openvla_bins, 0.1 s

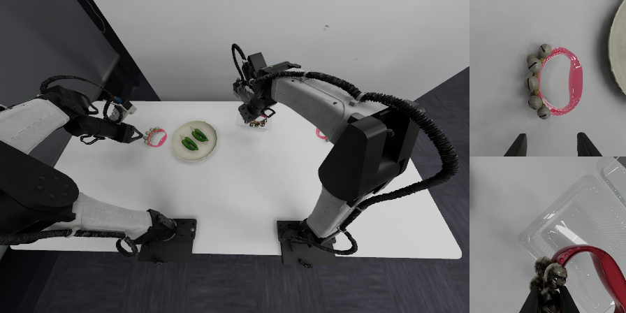R 57 -168 551, -16 7 98, 80 -58 17, 17. L -407 -93 540, 16 0 99, 93 32 -15, 41. Camera 568, -1 -39 -92

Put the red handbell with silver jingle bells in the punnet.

128 127 128 128 128 128 35 128 128 128 128 128 128 109
